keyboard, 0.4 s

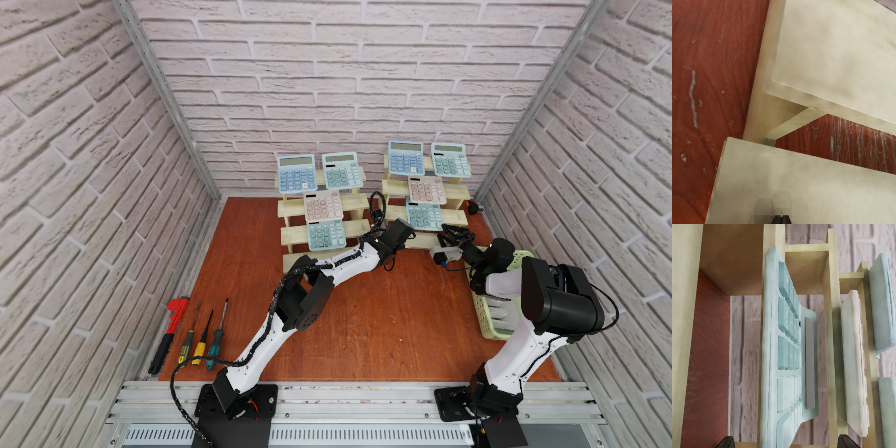R 365 669 507, -53 8 84, 0 -99 10, 45. L 191 720 518, 24 64 73, 91 -41 6, 0. Camera 799, 1 78 63, 100 -1 0

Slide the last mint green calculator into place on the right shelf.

R> d9 r19 s29 k6 L> d1 r48 i2 q1 l1 z13
